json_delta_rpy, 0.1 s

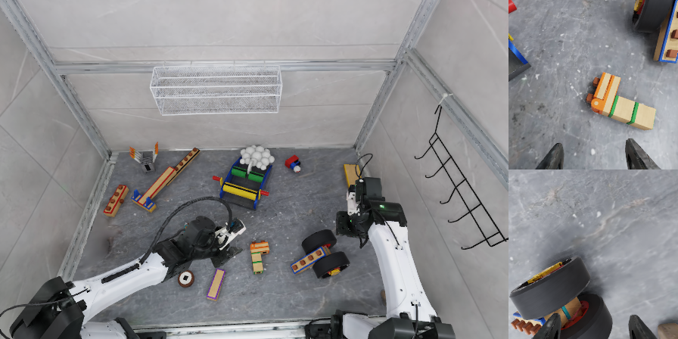R 265 -348 175, 31 -7 -95, -16 -99 2, 52. L 252 0 118, 35 -66 -66, -88 -47 1, 49. Camera -67 -30 912, 61 -4 -79, -5 -100 2

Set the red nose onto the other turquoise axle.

{"right": {"grip": 0.59}, "left": {"position": {"x": 5.4, "y": 13.2, "z": 4.3}, "rotation": {"roll": 0.4, "pitch": 0.2, "yaw": 1.2}, "grip": 0.56}}
